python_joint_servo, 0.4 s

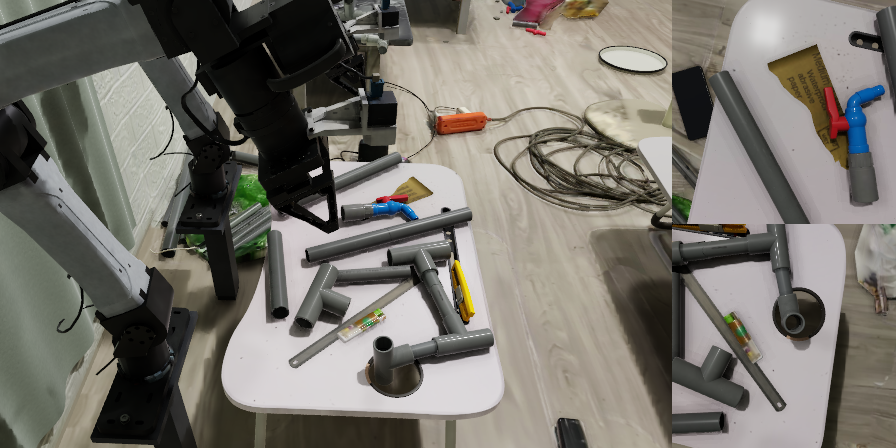R joints 8 68 85 -81 1 0, 244 -169 282, 42 4 -90, 13 -99 1, 66. L joints 11 68 69 -63 0 0, 276 254 223, 46 9 -88, 18 -98 0, 58. Camera 275 -654 653, -3 77 -64, 100 4 0
right.servo_j([0.140, 1.193, 1.478, -1.414, 0.017, -0.003])
right.gripper.move(0.066)
left.servo_j([0.198, 1.190, 1.200, -1.091, 0.008, 0.006])
left.gripper.move(0.058)

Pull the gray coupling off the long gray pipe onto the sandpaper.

right.servo_j([0.475, 1.149, 1.358, -1.333, 0.154, 0.282])
left.servo_j([0.162, 1.143, 0.888, -0.702, -0.157, -0.204])
